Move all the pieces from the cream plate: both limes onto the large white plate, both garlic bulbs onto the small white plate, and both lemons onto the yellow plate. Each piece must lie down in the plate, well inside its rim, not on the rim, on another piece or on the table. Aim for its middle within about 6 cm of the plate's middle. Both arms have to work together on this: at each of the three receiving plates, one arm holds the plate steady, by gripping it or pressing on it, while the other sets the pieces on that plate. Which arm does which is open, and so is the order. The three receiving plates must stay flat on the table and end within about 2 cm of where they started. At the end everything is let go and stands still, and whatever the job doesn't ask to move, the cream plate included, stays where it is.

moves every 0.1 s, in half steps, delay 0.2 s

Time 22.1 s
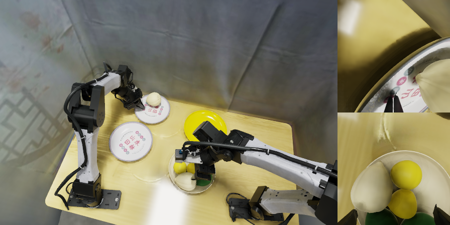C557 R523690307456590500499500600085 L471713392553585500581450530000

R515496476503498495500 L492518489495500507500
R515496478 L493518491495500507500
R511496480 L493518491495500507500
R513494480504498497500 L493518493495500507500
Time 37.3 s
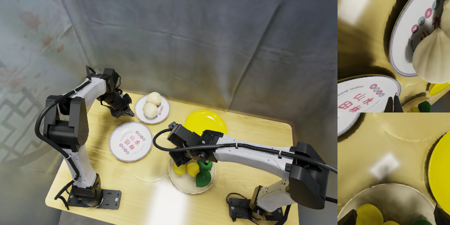C557 R513693326485590541581488558086 L461699372549587500578456544000

R546480439497510496500 L464456444518478500500
R531478461500510500500 L472452470518482500500
R531480461500512500500 L472458472518482500500
R536484453498512498500 L469472464518482500500
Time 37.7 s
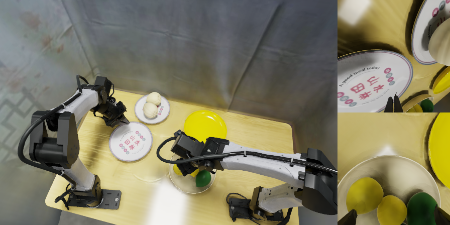C557 R520693316491592537581485556086 L456697361547588507574456551000

R541486444498510498500 L465474452518480500500
R529482462500510502500 L474468471520484499500
R526484468500510502500 L479476483518486500500
R524486472500510502500 L481484491518486500500
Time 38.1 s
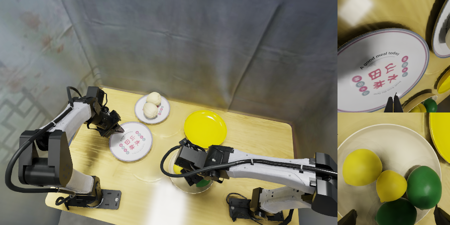C557 R526693307497594534582483555086 L451698351545588512570456557000

R524486472500508502500 L481488491516488500500
R519486477503508504500 L483484496516490500500
R516486482503508504500 L486480502518490500500
R514488488503506504500 L489478506518492500500
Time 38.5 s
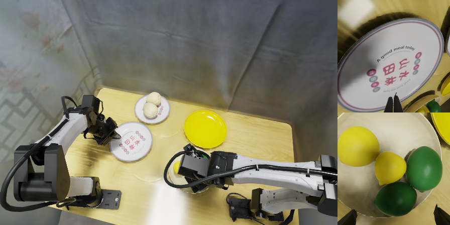C557 R530693301501595532583482553086 L448701345544588516567456560000

R513488490503506504500 L489476508518492500500
R513488490503506504500 L489478510516494500500
R511488490501504504500 L489478512516494500500
R511488490 L489478512518494500500
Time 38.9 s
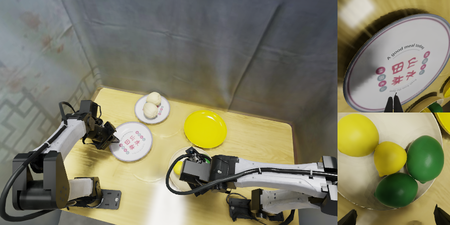C557 R532693298502595531583481552086 L447702342543588518565456562000

R509486493 L492474515518494500500
R505488495 L495470519518496500500
R504488499 L497470523516498500500
R504488499 L497470523516498500500
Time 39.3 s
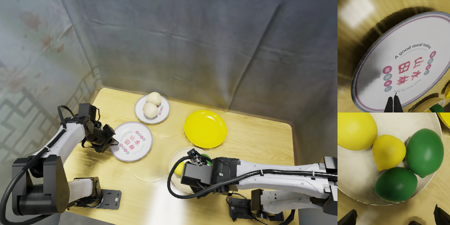C557 R533693297503595531584481551086 L446704340543588518564456563000

R504488501 L497470523516498500500
R502488502 L497470523516498500500
R502492502 L497474521514498500500
R502496502 L498480516510498501500
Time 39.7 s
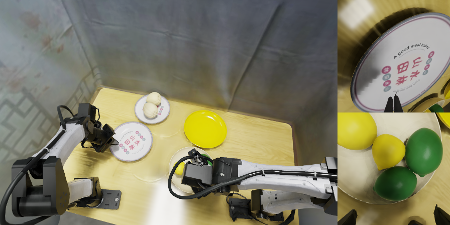C557 R533692297502595531584482551086 L446703341543588520563455563000

L498484514506500499500
L500486512
L499490510
L501496504
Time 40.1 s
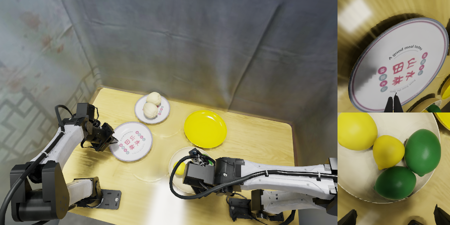C557 R533691297501595531584483551086 L446701342542587524563452562000

hold
hold
hold
hold
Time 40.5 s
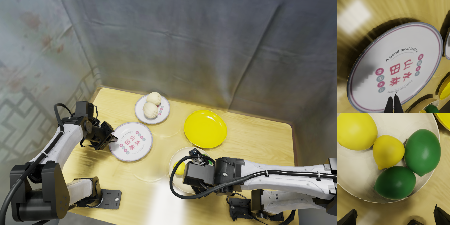C557 R533691297501595531584483551086 L445700343542587526563452561000

hold
R503528508 L506526497
R504554512 L508550497
R504568518 L507568491
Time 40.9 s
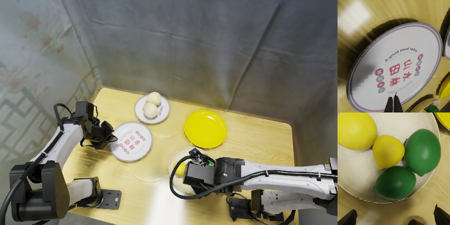C557 R533692297501595531584483551086 L445700344542587526563451560000

R505566520 L506578473490498499500
R504556518499498492500 L506566473490498499500
R504546512499496492500 L507558475490498499500
R499532510499496494500 L505552475490498499500
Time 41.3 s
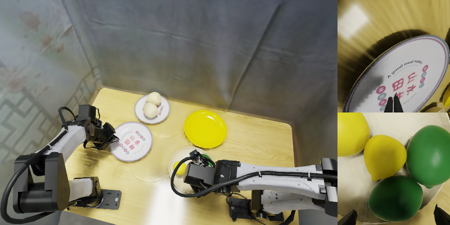C557 R534702299500595532586484549086 L445707346542586529563449559000

R499524508499496496500 L505548475490500499500
R499518506 L505536475490500499500
R499514504 L505526475492500499500
R499510504 L505520475492500499500
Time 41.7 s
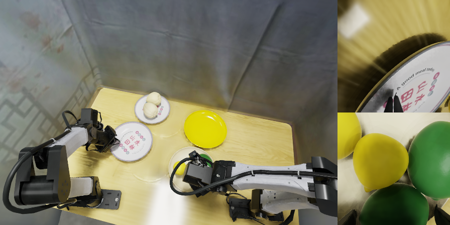C557 R534706300501595532585483549086 L445712346542586529563450559000

R499508504 L505520475492500499500
R498508502 L505520475492500499500
R498508502 L505520475492500499500
R500506502500498498494 L505520475492500501500
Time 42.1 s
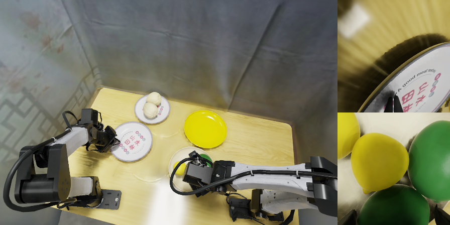C557 R534707300501595532585482549086 L445713346542586528563449559000

R500504502500498498494 L503520475492498501500
R500502500500498498488 L501520476490498501500
R500500500500500500488 L501520476490498503500
R498498500500500500488 L501520476490498503500
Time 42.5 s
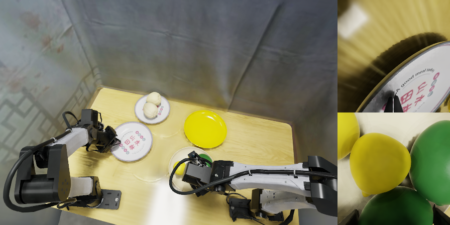C557 R534708301502595532584482550081 L446713346543585529562448559000

R498498500500500500488 L501520476490500503500
R498498500500500500488 L501518476490500503500
R498498500500500500488 L501518476490500503500
R498498500500500500494 L501518476490500503500
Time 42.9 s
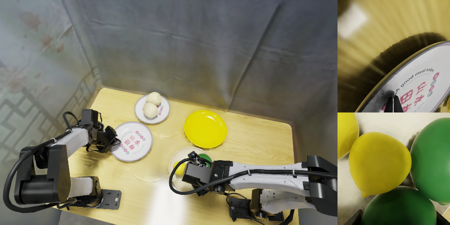C557 R534708301502595531584481551071 L446713346543585530562448559000

R498498500500500502494 L501518478490500503500
R489486506500500502494 L501518478490500501500
R479472511500500500504 L499518478490500501500
R477456511 L499518478492500503500
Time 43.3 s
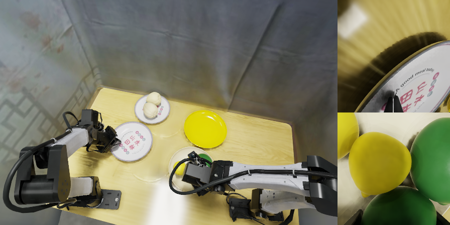C557 R534708301502595531584481551071 L446713346544585530562448559000

R477448511 L499518478492500503500
R481450509501500506500 L499518478490500503500
R483454506501500508500 L499518478490500501500
R482460504501500508500 L499518480490500501500
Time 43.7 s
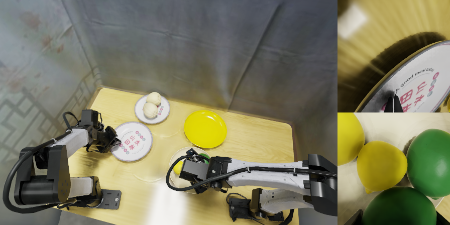C557 R533704302504595531584480551071 L446713346544585530562448558000

R486462504501500508500 L499518480490500501500
R486464504501500510500 L499518480490500501500
R486464502501500510500 L499518480490500503500
R486462502501500510500 L499518478490500503500
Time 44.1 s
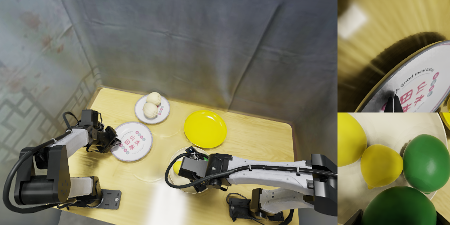C557 R533700302506595531584479551071 L446713346544585530562448558000

R486462502501500510500 L499518478490500501500
R486468502501500510500 L499518480490500501500
R486474502501500510500 L499518480490500501500
R488478502501500508500 L499518478490500503500
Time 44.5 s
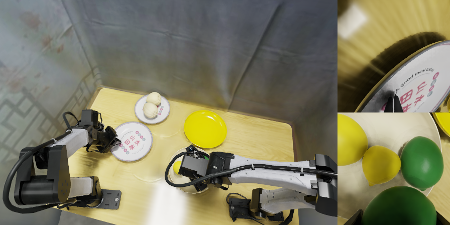C557 R532697302505595531584479551071 L446713346544585530562448558000

R490480501501500508500 L499518478490500503500
R488480502501500508500 L499518480490500501500
R492484501501500508500 L499518480490500501500
R494490499 L499518478490500501500
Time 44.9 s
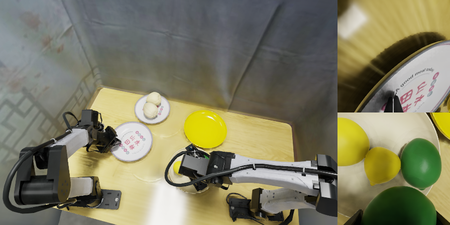C557 R532695303504595531584480550071 L446713346544585530562448558000

R498496498 L499518480490500501500
L499518478490500503500
L499518478490500503500
L499518478490500501500
